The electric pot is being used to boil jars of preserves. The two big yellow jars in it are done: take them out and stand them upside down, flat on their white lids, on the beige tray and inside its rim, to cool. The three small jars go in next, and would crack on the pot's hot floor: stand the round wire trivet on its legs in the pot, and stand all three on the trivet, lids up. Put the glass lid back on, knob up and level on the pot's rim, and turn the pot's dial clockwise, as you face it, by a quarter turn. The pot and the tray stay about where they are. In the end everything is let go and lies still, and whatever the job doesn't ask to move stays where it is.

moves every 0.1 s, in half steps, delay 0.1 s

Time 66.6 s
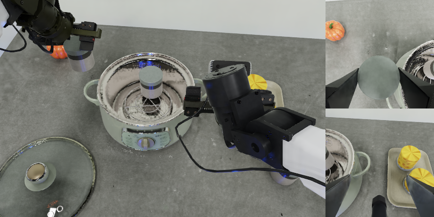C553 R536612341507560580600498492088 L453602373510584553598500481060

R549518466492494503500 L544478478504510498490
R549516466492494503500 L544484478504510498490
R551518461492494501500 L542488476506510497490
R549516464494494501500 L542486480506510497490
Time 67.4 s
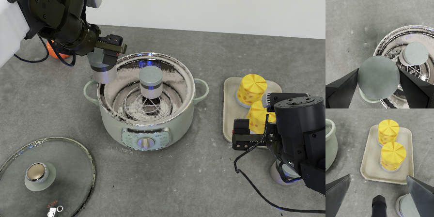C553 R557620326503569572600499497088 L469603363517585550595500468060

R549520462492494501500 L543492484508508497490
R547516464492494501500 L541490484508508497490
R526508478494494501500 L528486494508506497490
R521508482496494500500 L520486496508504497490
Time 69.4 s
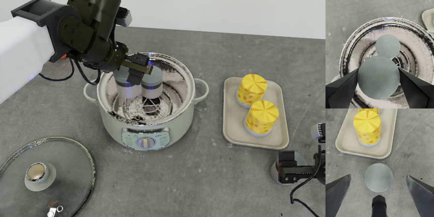C553 R576628313499577564600500502088 L483607356524584549590499457060

L500494502
hold
hold
hold
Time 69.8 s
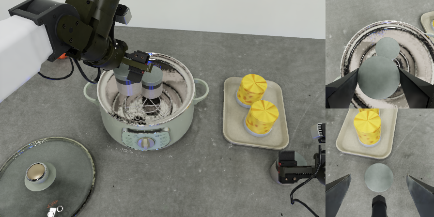C553 R576627313499577564600500502088 L484605356525583551590499457060

hold
R499512510 L500518500
R500526520 L500534500
R500538524 L500550502
R502542522 L500556502
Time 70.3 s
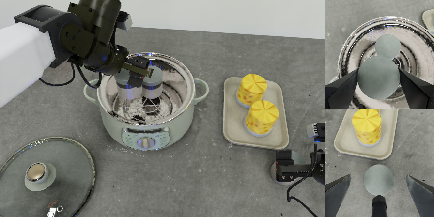C553 R575631315499578563600500502088 L483610356524583550590499457060

R501536516 L500550504
R501530510 L502540504
R498524504 L503530506
R498522502 L500526504
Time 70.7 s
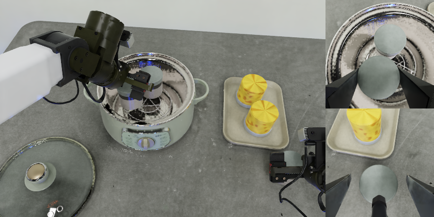C553 R576638317499577563600500502088 L484619356525583550590499457060

R500516502 L500522502
R500514502 L500522502
R500508502 L500520502
R500504502 L500518502
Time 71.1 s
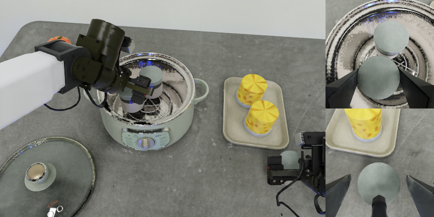C553 R576641317499577564600500502088 L484622356525582551590499457060

L498512500
L498508500
R500500500502500500460 L498506500500500502514
R500500500502500500460 L498508498500500502512
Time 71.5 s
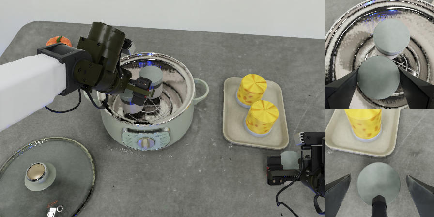C553 R576641317499577564600500502081 L484623357525582551590499457060

R500502500500500500460 L498508498498500502509
R500500500500500500460 L498508496
R500500500500500500460 L500506496
R500500500500500500460 L500506498
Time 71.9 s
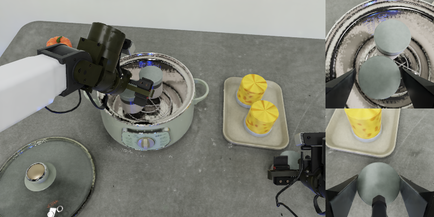C553 R576641317499577564600500502061 L484624357525582552590500457070

R498484500 L500484498
R498468500500498500490 L500464498
R487454509500494502490 L491452491502496500500
R473450516502488502490 L482450481502494500500
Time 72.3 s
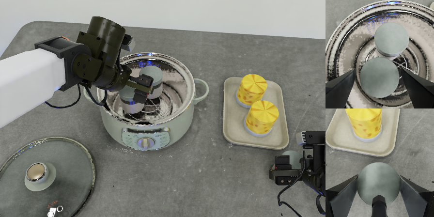C553 R575638317498578563600500503061 L483620357524582551590500457070

R456450520502486500490 L471456470502492500500
R444452523502484500490 L462466461500490498500
R462464519502488500490 L469482473498490500500
R464468519500490500490 L470490475500492500500
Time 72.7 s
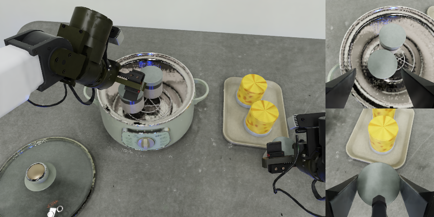C553 R567630321492577563599501512061 L479612351523581554592500461070

R452464522500488500490 L463496467500492500500
R444458525502486500490 L465490467502492498500
R444456527502486500490 L465492471504490498500
R444456527502486500490 L463500467502490498500
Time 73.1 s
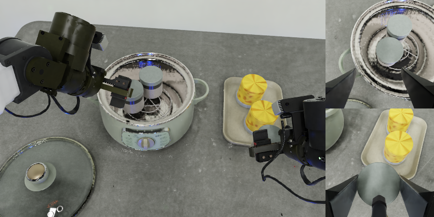C553 R558624325486577562598501521061 L472611345520582554594501465070

R446458525502486500490 L463502469502490498500
R446458525502486500490 L463506471504490498500
R442458525502484500490 L463510469504490498500
R444458525502486500490 L465508471504492500500
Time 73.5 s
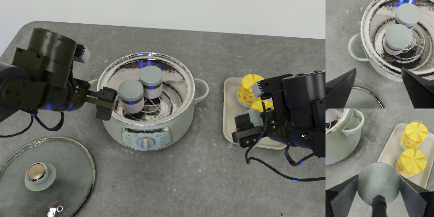C553 R548616330481577561595500530061 L465612338517581556595500470070

R444458525500484500490 L465508471504492500500
R442458525500484500490 L465512469504492498500
R444460521500484500490 L465514471504492498500
R440460521502484500490 L467512473504490498500
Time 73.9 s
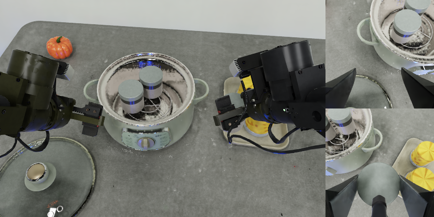C553 R537609335475577558592500539061 L459615331515581557596501474070

R438460524502484500490 L465512471504490498500
R442464523500484500490 L467512471504492498500
R440472523500484500490 L467514471504492498500
R434478526500484500490 L465514471504492498500
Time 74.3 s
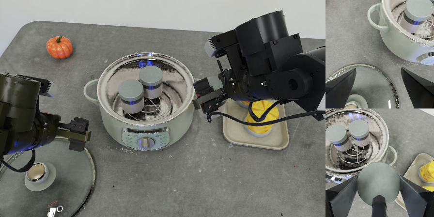C553 R526602340469577556588500548061 L452619325512580559598501479070

R434482524500484502490 L467514471504492498500
R434492524500484502490 L469514471504492498500
R432500528500484500490 L467514469504492498500
R434504526500484500490 L469512471504494498500
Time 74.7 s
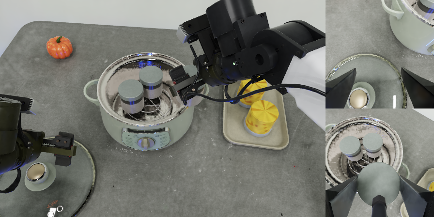C553 R514600345464577553583500556061 L445622319509579561599501485070

R436512524500484500490 L471514470502494498500
R442516521502484500490 L473514472502494498500
R447516519502486502490 L478512476
R457512514500488502490 L482508479504498498500
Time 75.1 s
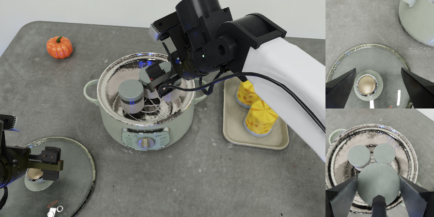C553 R502604350459577549577500564061 L439625313506578562599501489070

R475502508500494502490 L484506481504498498500
R488498503 L484506483
R494496501 L487506487502498498500
R494496501 L491504489
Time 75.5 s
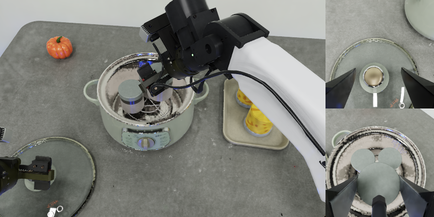C553 R499605351458577547575500567061 L435627309505578563600501492070

R494498501 L493502489502498500500
R494498501 L493504489
R496498500 L491506489
R496498500 L491504489502498498500
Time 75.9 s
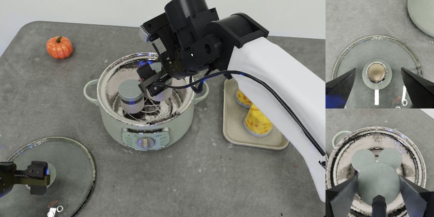C553 R498605351457577547574500567061 L433628308504577563600501493070

R498498502 L497502492
L502500496
hold
hold
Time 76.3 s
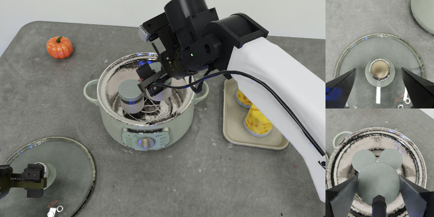C553 R498605351457577547574501567061 L432629307503577564600501494070

hold
R498516502 L503514510
R498532502 L504530520
R498552500 L504540524
R498554500 L504538522
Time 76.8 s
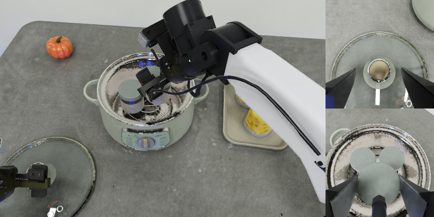C553 R498610352457578546574501567061 L433633308504578563600500494070

R498542502 L503532514
R498532504 L503524510
R500522504 L501516508
R500518502 L501514506
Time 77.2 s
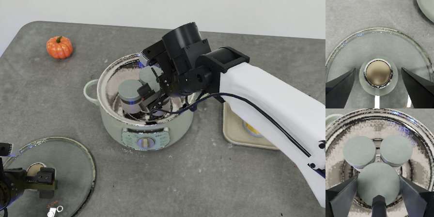C553 R497620352457578546574501567061 L433640310504578563600500494070

R502514502 L500506504
R502510502
R502508502 L500498504
R502506500
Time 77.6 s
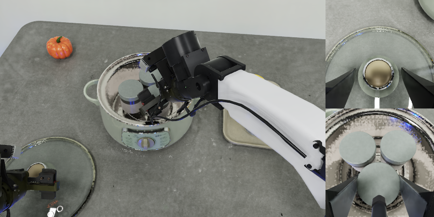C553 R497624352457577547574501567061 L433641310504577563600500494070

hold
hold
R504498500502500500514 L500500500500500500460
R504500500502500500512 L500500500500502500460
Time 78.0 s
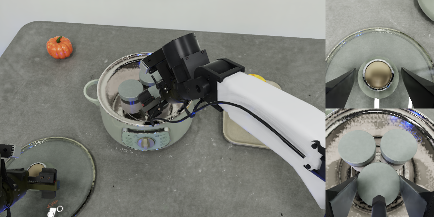C553 R497624352457577547574501567061 L433641310504577564600500494063

R504498500500500500509 L500500500500500500460
R504504498 L500500500500500500460
R504508496 L500500500500500500460
R502506498 L500500500500502500460
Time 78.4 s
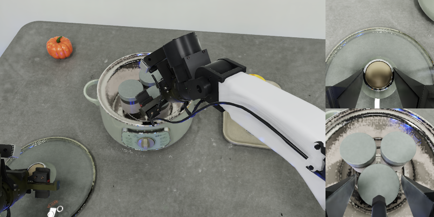C553 R497623352456576548574500567071 L433641310504577564600500494045

R502488498
R502470498
R499456492506506501500
R501450486510512503500
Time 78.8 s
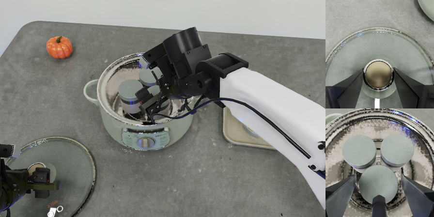C553 R497620352456576548574500567071 L433641310504577564600500494045

R496454472517518507500
R492462459519522508500
R492470451521526510464
R491472447523528512464
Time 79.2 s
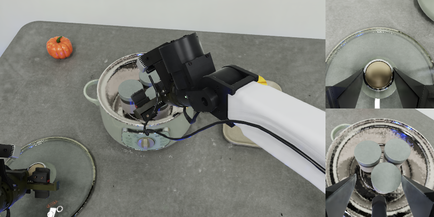C553 R497613344459570559580496560064 L433641310504577564600500493045

R491476445525530512478 L500484500
R491480445525530512500 L500468500
R495484444525530512500 L500450502500502500490
R497488444525530514500 L499432510504504500490
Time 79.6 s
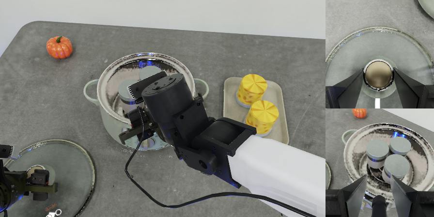C553 R494610332466559574588493546036 L433640308505580560600500492045

R497498448523528514500 L500412518510506499490
R498504454523528514500 L500402520512508501490
R501504470517522511500 L499422516510506501490
R502508476515520509500 L501424514508506499490
